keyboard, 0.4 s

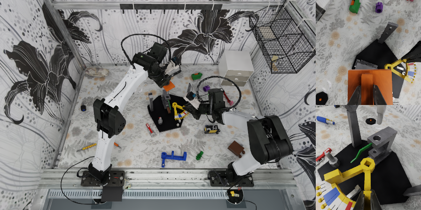R 143 799 466, -76 52 39, 45 -1 89, 10. L 36 676 543, 41 87 27, 55 -1 -83, 15. Camera 903, -1 86 52, 100 1 0

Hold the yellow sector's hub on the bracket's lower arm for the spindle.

R> a11 f11 w1 x10 L> x15
